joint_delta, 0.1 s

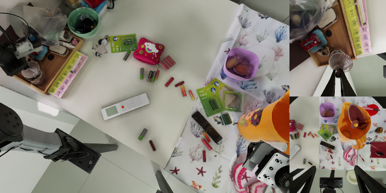R joints -13 77 98 -84 -7 -12, 276 -275 303, 45 1 -89, 1 -100 -1, 92. L joints 58 97 81 -66 3 79, 183 516 134, 12 9 -99, -35 -93 -13, 13. Camera 155 -8 758, 22 13 -97, 49 -87 0

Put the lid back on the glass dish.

R500500500500500500501 L518510478546487462487
